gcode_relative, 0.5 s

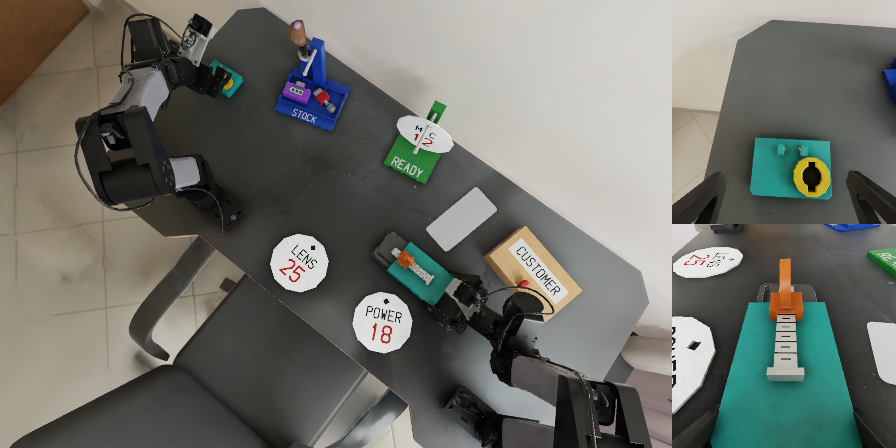R 165 -147 18, 1 89 -45, 100 -2 0, 82. L 233 572 76, 66 11 -74, 14 -99 -3, 91. Camera -6 7 952, 15 12 -98, 63 -78 0

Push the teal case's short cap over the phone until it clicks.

T1 G91 G1 X0.0 Y0.0 Z0.0 A0.0 B0.0 C0.0 S65.4
T2 G91 G1 X-4.1 Y2.2 Z-23.5 A0.4 B2.2 C0.2 S92.0
